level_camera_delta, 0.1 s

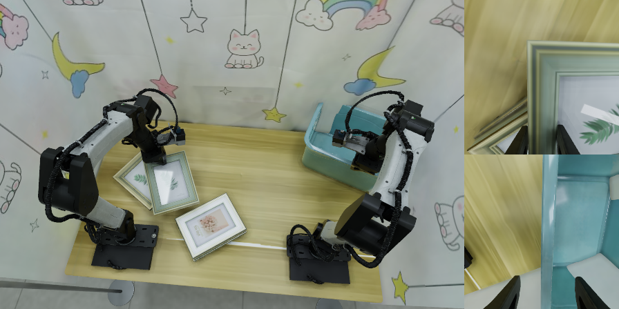R 377 749 369, -10 98 19, 43 -13 89, 54. L -230 845 418, 25 96 -7, 33 -16 -93, 27. Camera 955, 0 89 46, 100 -1 0

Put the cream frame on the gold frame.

R500500500500500500500 L467493502502483498473
